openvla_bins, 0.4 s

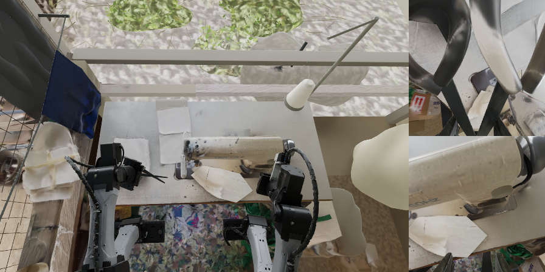R 221 142 767, 2 -23 97, 97 25 4, 41. L -240 139 836, 23 10 97, 29 -96 3, 34. Camera 1018, 4 -38 -93

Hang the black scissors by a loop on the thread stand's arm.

128 128 128 128 128 128 115 134 103 103 156 144 152 0
